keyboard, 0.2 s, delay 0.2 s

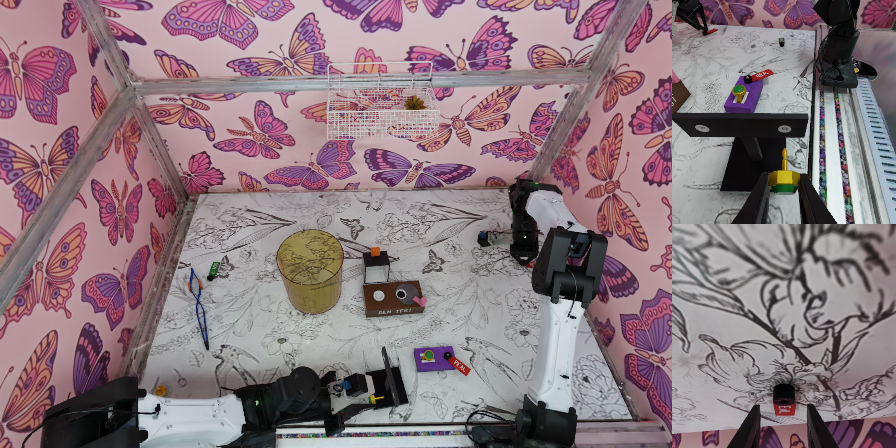R 512 860 579, 31 95 -10, 30 0 95, 31. L 50 789 193, 90 41 16, 18 0 -98, 21. Camera 887, -1 77 64, 100 2 0

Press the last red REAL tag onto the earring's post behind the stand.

L> x10
